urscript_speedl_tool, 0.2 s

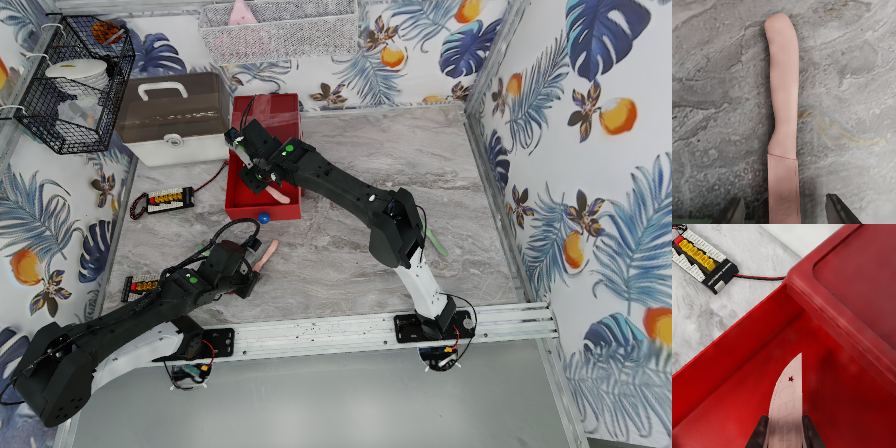R -215 714 507, -50 76 41, 63 0 77, 18. L -235 888 304, 27 86 43, 85 0 -53, 49. Camera 909, -1 89 45, 100 1 0

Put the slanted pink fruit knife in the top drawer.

speedl(in_tool([-0.038, 0.001, 0.043, -0.01, -0.08, 0.00]), a=5) # right
rq_move(236) # right
speedl(in_tool([-0.010, -0.002, 0.033, 0.01, -0.03, 0.01]), a=5) # left
rq_move(118) # left
